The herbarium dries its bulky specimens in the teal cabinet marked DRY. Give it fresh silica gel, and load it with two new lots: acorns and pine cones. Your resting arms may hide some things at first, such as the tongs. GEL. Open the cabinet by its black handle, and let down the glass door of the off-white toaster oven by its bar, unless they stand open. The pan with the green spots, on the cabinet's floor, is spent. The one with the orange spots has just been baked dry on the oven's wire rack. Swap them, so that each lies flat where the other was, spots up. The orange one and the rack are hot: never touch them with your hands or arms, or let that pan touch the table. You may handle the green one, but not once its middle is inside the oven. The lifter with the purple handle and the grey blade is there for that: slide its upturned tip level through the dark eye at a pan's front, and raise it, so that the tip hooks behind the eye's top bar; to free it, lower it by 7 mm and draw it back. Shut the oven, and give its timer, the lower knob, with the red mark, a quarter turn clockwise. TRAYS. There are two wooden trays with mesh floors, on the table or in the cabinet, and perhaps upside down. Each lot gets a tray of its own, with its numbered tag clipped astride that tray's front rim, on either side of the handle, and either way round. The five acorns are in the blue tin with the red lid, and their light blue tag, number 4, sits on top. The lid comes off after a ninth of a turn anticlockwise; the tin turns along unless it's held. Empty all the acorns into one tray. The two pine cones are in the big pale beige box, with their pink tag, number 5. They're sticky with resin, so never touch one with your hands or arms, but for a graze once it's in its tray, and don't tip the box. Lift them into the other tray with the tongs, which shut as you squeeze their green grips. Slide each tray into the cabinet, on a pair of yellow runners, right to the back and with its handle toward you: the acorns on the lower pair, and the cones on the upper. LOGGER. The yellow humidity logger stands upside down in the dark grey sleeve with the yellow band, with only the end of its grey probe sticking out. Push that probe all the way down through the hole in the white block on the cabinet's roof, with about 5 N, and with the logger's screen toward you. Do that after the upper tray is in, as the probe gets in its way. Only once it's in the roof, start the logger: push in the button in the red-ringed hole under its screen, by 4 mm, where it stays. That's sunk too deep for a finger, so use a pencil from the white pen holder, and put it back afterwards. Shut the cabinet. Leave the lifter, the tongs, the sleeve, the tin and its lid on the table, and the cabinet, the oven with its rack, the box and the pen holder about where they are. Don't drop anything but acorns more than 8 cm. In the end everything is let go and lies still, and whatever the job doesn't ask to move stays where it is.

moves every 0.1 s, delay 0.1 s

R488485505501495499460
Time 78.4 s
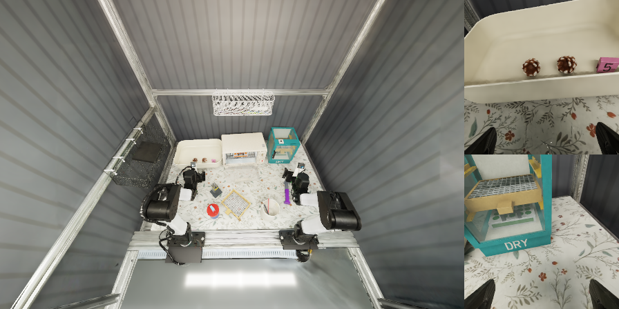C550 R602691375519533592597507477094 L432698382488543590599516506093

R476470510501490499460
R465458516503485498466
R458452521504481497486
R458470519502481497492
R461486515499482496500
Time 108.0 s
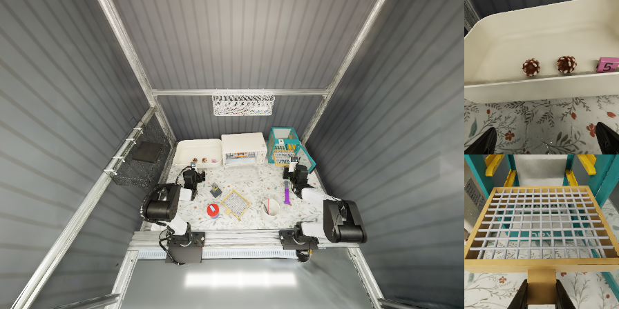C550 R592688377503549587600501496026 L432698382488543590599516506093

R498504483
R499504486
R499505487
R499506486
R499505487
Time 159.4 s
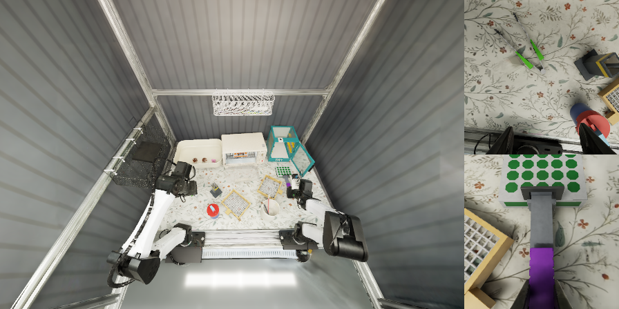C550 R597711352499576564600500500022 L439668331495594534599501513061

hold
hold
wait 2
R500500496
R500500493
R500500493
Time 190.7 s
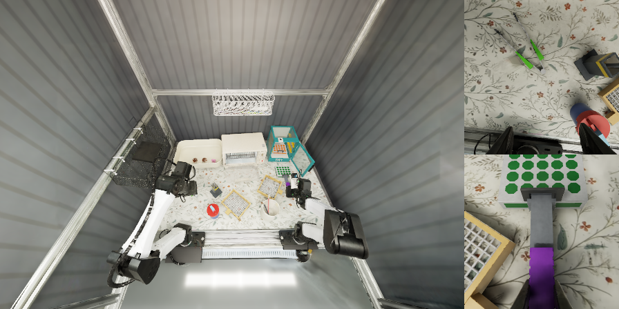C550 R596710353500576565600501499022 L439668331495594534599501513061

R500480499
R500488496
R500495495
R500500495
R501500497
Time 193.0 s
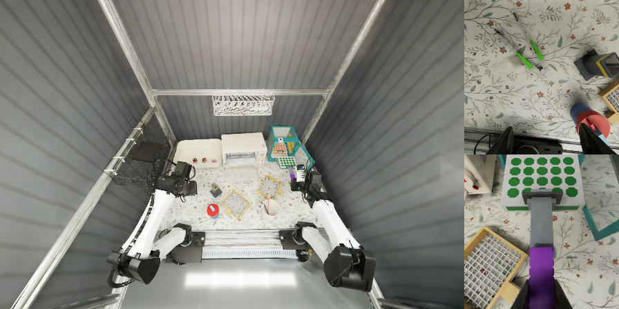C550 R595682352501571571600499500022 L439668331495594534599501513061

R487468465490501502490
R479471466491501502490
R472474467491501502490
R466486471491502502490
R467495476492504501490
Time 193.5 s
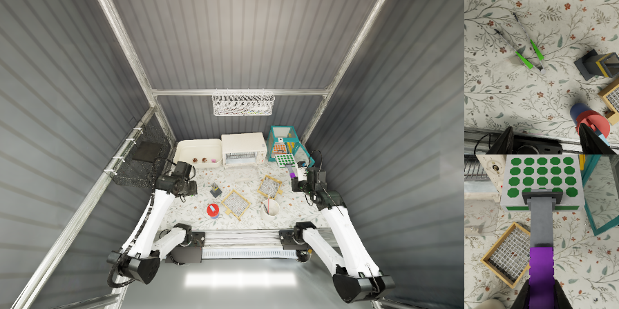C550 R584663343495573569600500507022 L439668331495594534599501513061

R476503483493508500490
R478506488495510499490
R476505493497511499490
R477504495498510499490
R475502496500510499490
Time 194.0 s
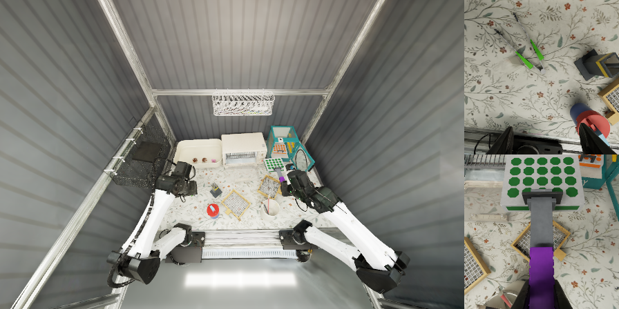C550 R566662335491577563599502513022 L439668331495594534599501513061

R474501497501510499490
R476500497502509498490
R474501498502509498490
R474502498502509498490
R475502498502508498490
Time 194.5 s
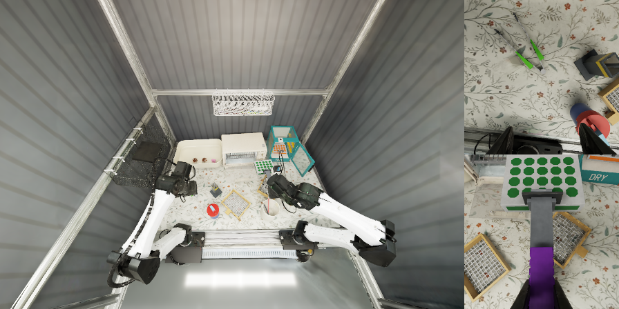C550 R553662333492578562599502511022 L439668331495594534599501513061

R474505500503507498490
R473507502503507497490
R475509503503506497490
R473514506503505497490
R473518509504505498490
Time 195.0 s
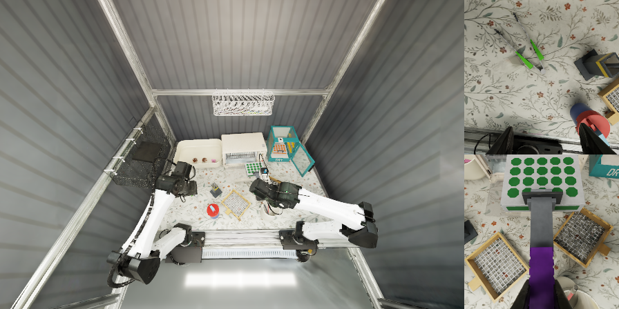C550 R537665331493579561600502510022 L439668331495594534599501513061

R475518511505505498490
R476523514505504498490
R477526517505504499490
R481525517505504499490
R484526523504504498490
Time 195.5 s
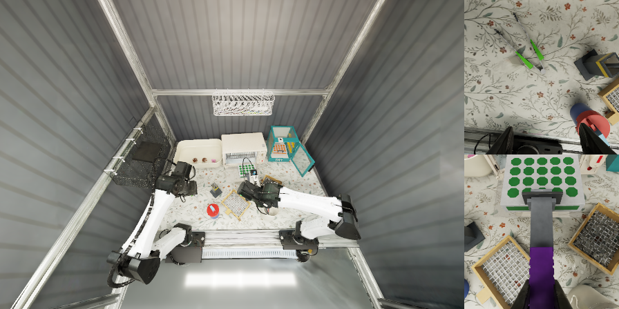C550 R526673334493579561600503509022 L439668331495594534599501513061

R487526529504503497490
R493521535504503496490
R497514536503502496490
R499507536502500496490
R497503536502499497490
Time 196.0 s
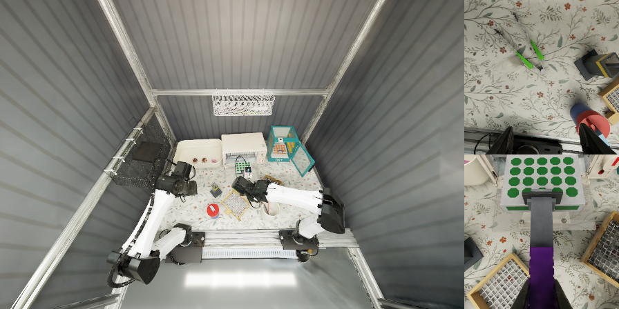C550 R522680344495578563600503505022 L439668331495594534599501513061

R496503537501498497490
R496506537501498497490
R497508538500498496490
R496508538500498496490
R496508538500498497490
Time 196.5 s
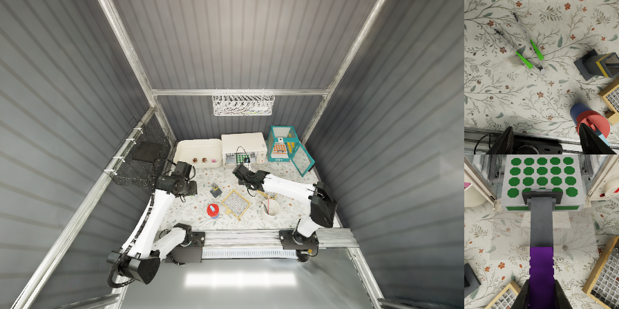C550 R520679360495576564600503504022 L439668331495594534599501513061

R495508538500498497490
R496508538500498497490
R496508538499498497490
R496511533499498497490
R497513529499498498490
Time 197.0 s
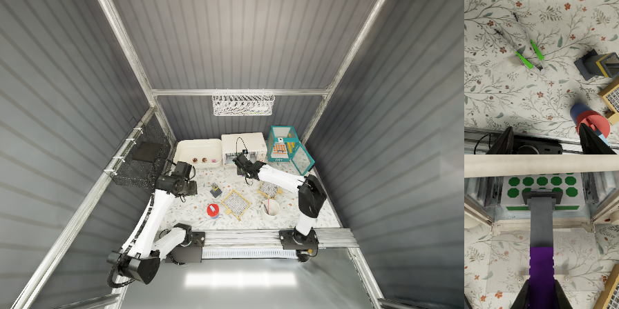C550 R519679377495576565600502504022 L439668331495594534599501513061

R497517523499498498490
R497518520499498498490
R498520516
R498520513
R498517508
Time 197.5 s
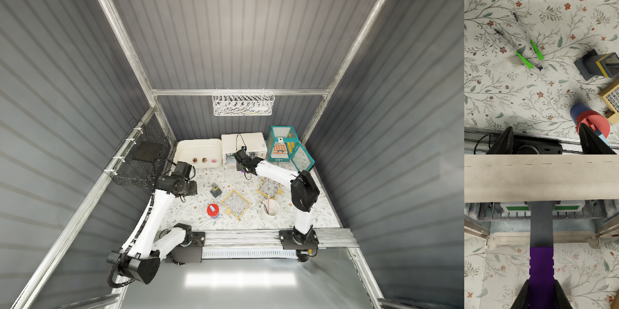C550 R518682383495576564600502506022 L439668331495594534599501513061

R499517505
R500518503
R501521502
R502525501498501497490
R503529500498501496490
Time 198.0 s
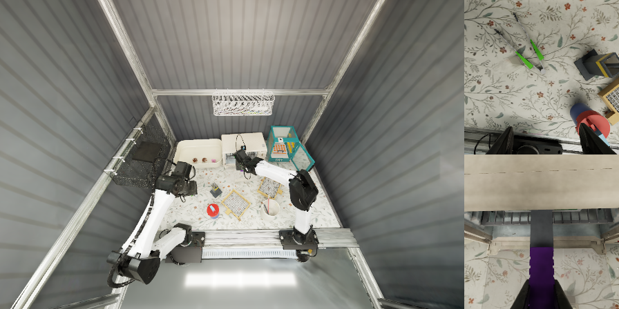C550 R517683385493575566600503507022 L439668331495594534599501513061

R504530499497501496490
R505527498498501497490
R505522499498501497490
R504519499498501497490
R504517499498501497490
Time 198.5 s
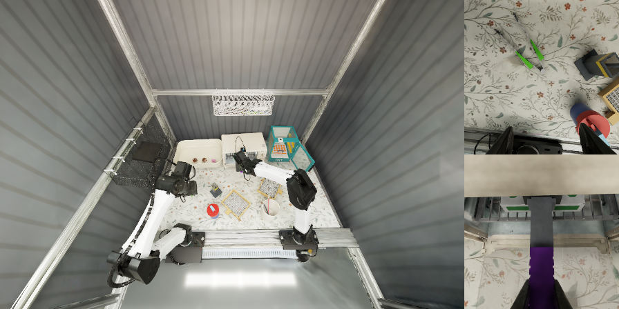C550 R517687385494576565600503507022 L439668331495594534599501513061

R504517499498501497490
R504517499498501497490
R504516499498501497490
R504512499
R504506499
R504504499
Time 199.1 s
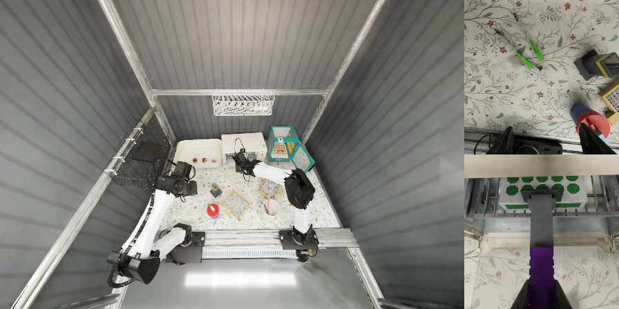C550 R517690385494576564600502507022 L439668331495594534599501513061

R504503499
R503502499
R502502499
R502502499
R502502499
R502502499
R502502499
R502502499
R501501499
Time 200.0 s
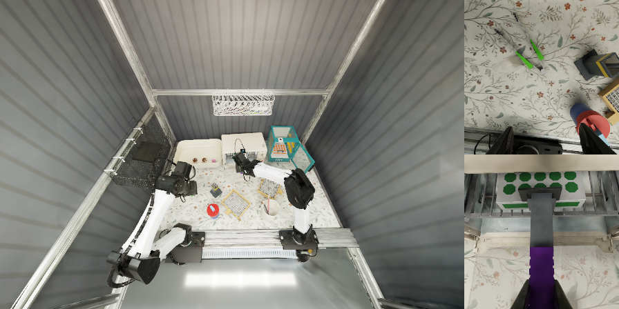C550 R518690385496576564600501506022 L439668331495594534599501513061

hold
hold
hold
hold
hold
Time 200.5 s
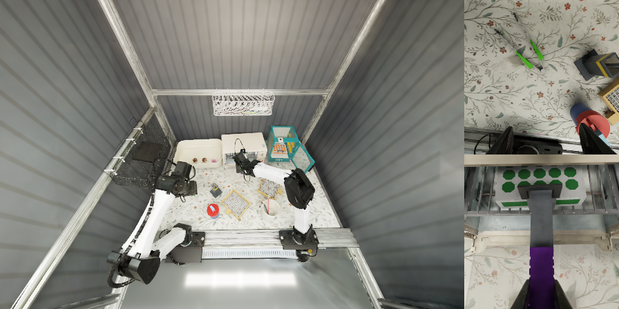C550 R518691385496577564600500506022 L439668331495594534599501513061

R498499496
R498499492501499500490
R498499491
R499499489
R499498486
R500497485
R500497483497498501490
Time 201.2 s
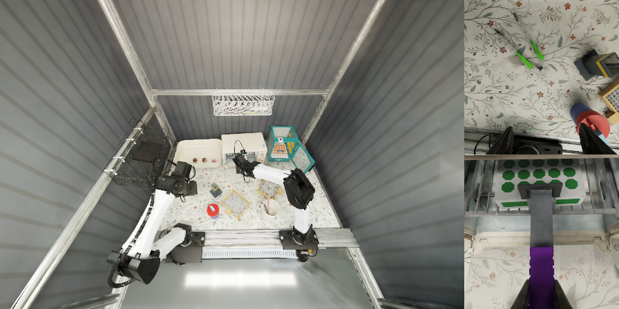C550 R518692384497575566600499505022 L439668331495594534599501513061

R500497482497498501490
R499497482497498501490
R498497484497498501490
R496494488499498502490
R493487493501499504490
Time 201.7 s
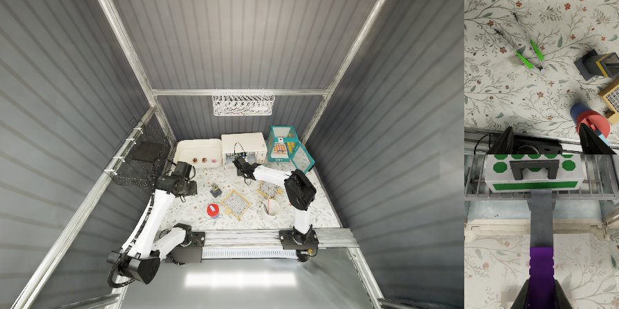C550 R520694381500577563600496505022 L439668331495594534599501513061

R493486495501499505490
R492485496502499505490
R493485496502498505490
R493486497502498504490
R494489498501499504490
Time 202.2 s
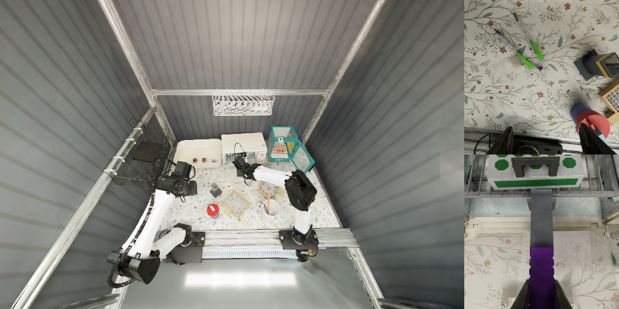C550 R520693380499577564600497505022 L439668331495594534599501513061

R496495500
R497499500
R498500501
R498499501
hold
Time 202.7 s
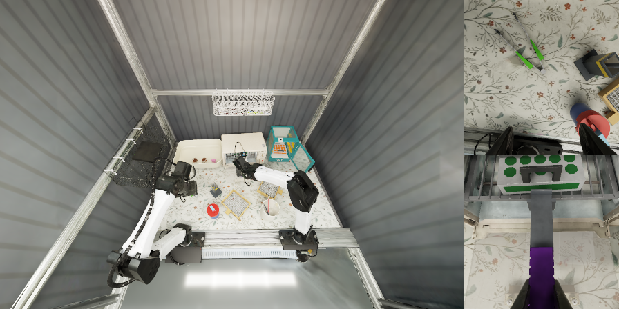C550 R519691379496577564600500506022 L439668331495594534599501513061

hold
hold
hold
hold
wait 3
R501502500
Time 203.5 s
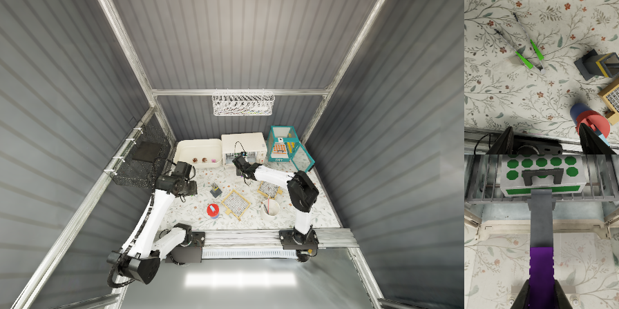C550 R518690379496577564600501506022 L439668331495594534599501513061

R501502500
R503500485
R504498470
R506497466
R518491468501502499490
R532488474501506498490
R541490477501508497490
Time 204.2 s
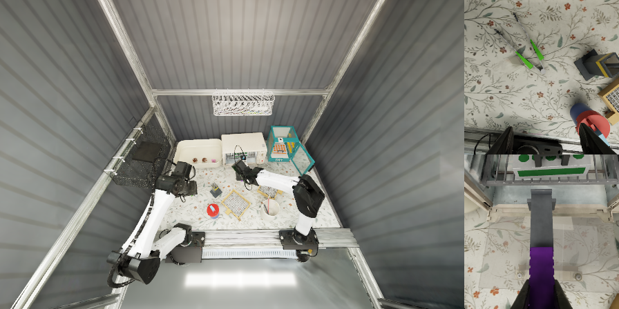C550 R518689369493577563600503508022 L439668331495594534599501513061

R546490482501509496490
R549491486500509496490
R553493488500510496490
R547496491500509496490
R546496490499509495490
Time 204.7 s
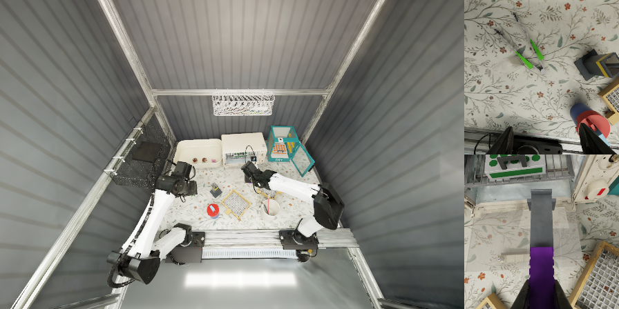C550 R532682363497576565600504500022 L439668331495594534599501513061

R546496488499508495490
R552495486499509495490
R545497487499507495490
R544497487499507495490
R545500487498507495490
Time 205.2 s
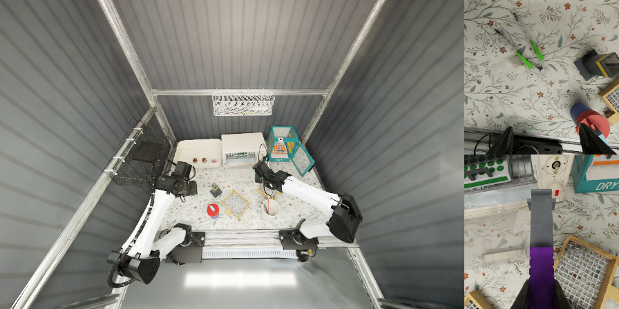C550 R546676359502576565600505492022 L439668331495594534599501513061

R552501485497508494490
R543502487497507495490
R541504485497505495490
R542508484497505494490
R549510482496506494490
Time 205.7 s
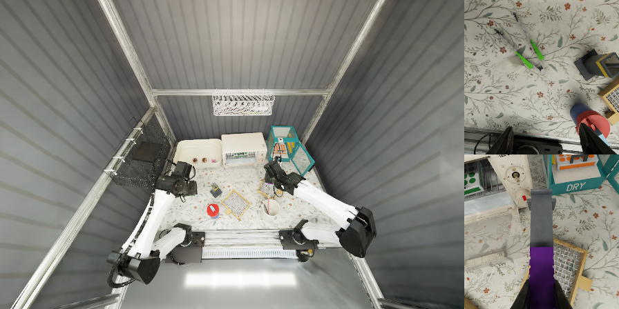C550 R563673355509575566598505481022 L439668331495594534599501513061

R539509485496504495490
R537511485496503496490
R537515485495503496490
R543517483495504496490
R534515486496503497490
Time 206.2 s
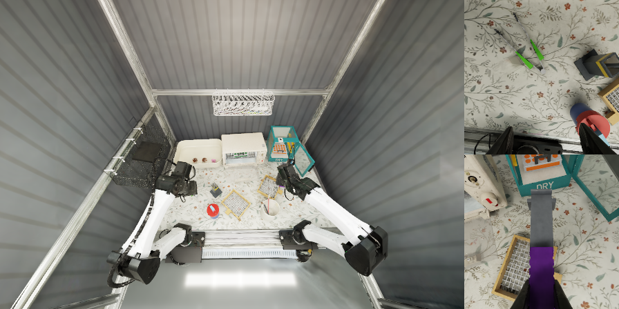C550 R579673350517575564595503470022 L439668331495594534599501513061

R532517486496501497490
R533521486496501497490
R539524485496502497490
R529519489497501498490
R526518492498500499490
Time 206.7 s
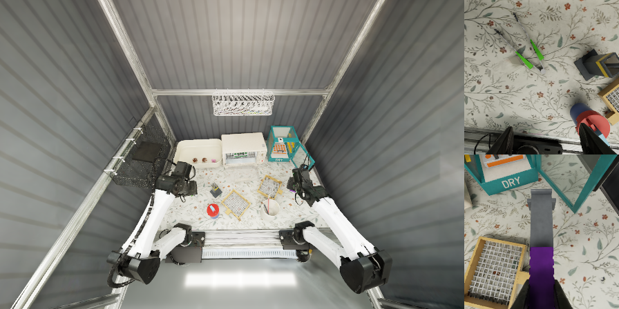C550 R593677345524576561592501462022 L439668331495594534599501513061

R526521493498499499490
R533525491498501499490
R525521493
R523520495500498499490
R525521496501498499490
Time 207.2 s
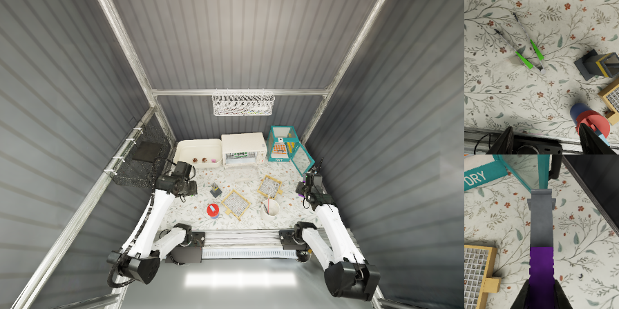C550 R606683340529577557589500455022 L439668331495594534599501513061

R531524493501500499490
R523519496
R522517498501497499490
R525518499502497499490
R532523495501499499490
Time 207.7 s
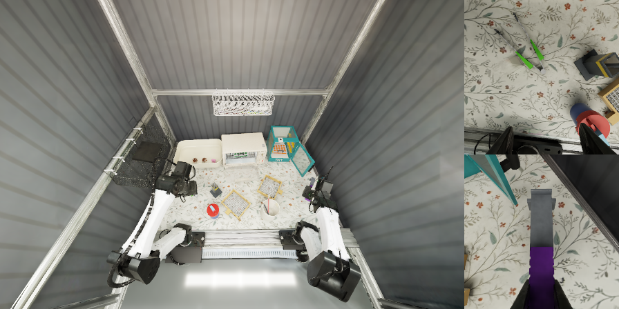C550 R618689336533576555586500448022 L439668331495594534599501513061

R525521497
R519524500501496499490
R517526502502496499490
R517528501503497499490
R512519501503497498490
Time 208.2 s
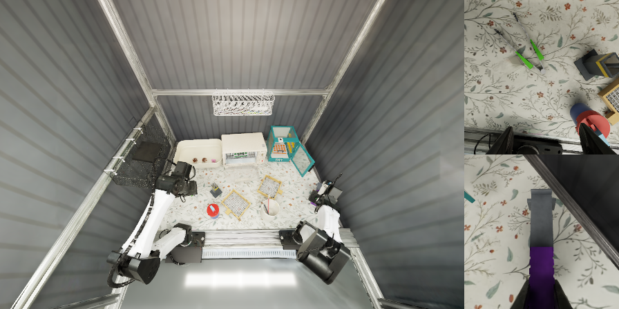C550 R629699332535578551583500444022 L439668331495594534599501513061

R505515505504495497490
R501514507504495497490
R498519505502496499490
R497520503501496500490
R499515503502497499490
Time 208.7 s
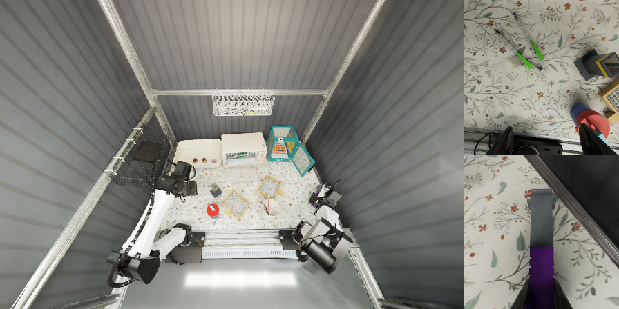C550 R632706332535578552583500444022 L439668331495594534599501513061

R499511503502497499490
R498510502502497499490
R497511501502497499490
R496514500501497500490
R495515500
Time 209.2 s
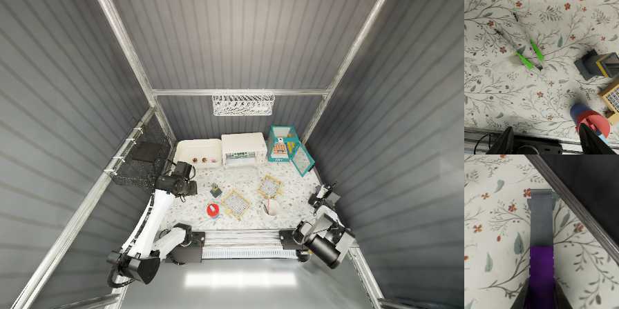C550 R633709333536576553583500444022 L439668331495594534599501513061

R496511500
R496508500
R496506500
R495507500
R495508499
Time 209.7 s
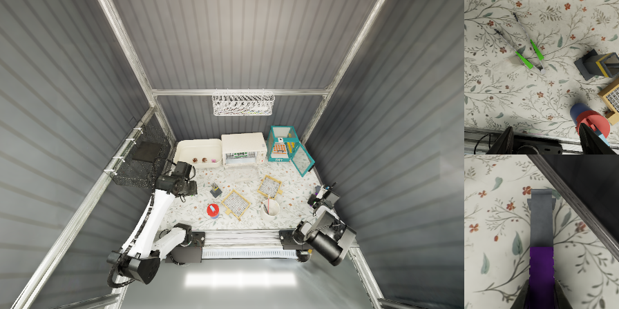C550 R633710333537576554583500444022 L439668331495594534599501513061

R494508498
R495506498
R497503499
hold
hold
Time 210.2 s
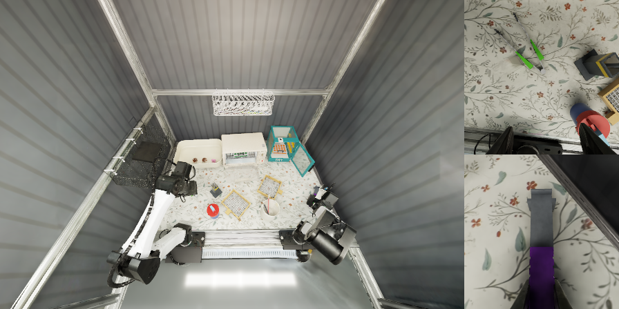C550 R632712333535576555584500446022 L439668331495594534599501513061

hold
R500502499
hold
hold
R499502498
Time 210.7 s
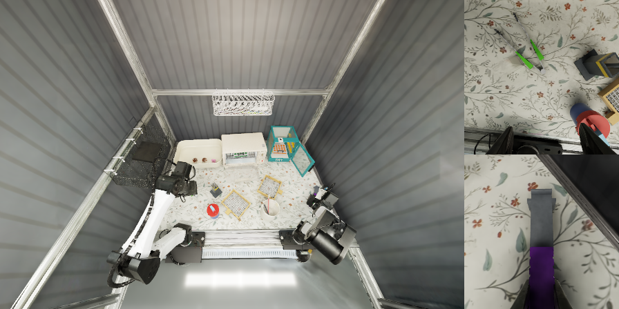C550 R632712333535576556585500447022 L439668331495594534599501513061

R499502498
R499501498
R499502498
R499502498499501500523
R499501498499501501523
R500501498499501500520
R501499500
R501498501
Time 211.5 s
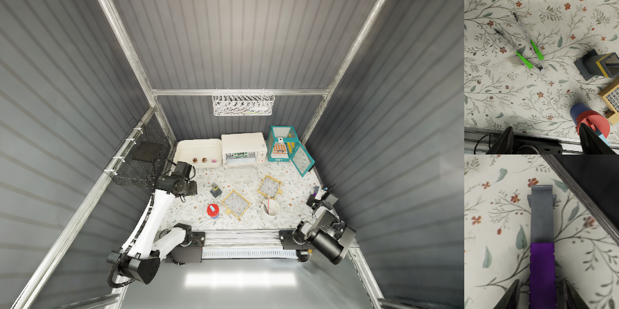C550 R631712333534576555585501447043 L439668331495594534599501513061

R502498501
R501482501
R501465501
R499446505502499500483
R496440506502497500483
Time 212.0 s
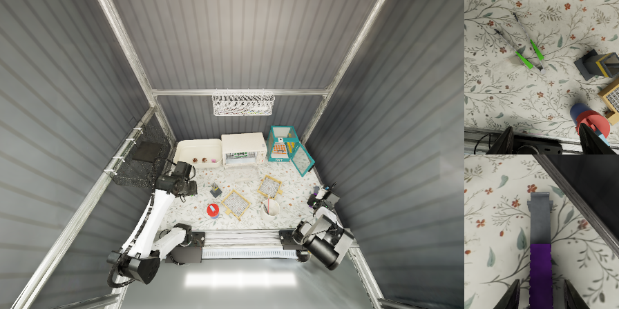C550 R633703333537574557584499446036 L439668331495594534599501513061

R482463512502495502490
R469485519502493504500
R463499525503493504500
R469498529506495501500
R474497531509497499500
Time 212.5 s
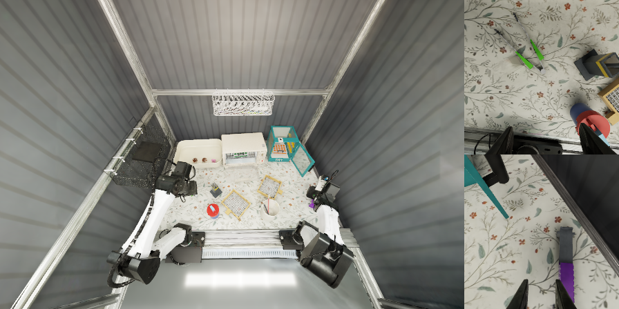C550 R623693341530571564590502456027 L439668331495594534599501513061

R477496534511498498500
R488494526509500498500
R489490528511501497500
R486489532513500497500
R477491538514497497500
